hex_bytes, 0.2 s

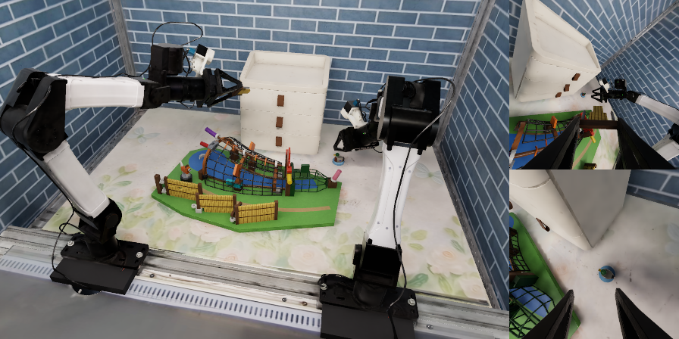R 279 613 904, -40 74 54, 89 17 42, 56. L -56 403 859, 87 21 44, 45 -70 -55, 52. Camera 704, 0 62 79, 100 0 0

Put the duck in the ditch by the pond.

6AB7E29227D87BD7A063C800800800800800800DF5
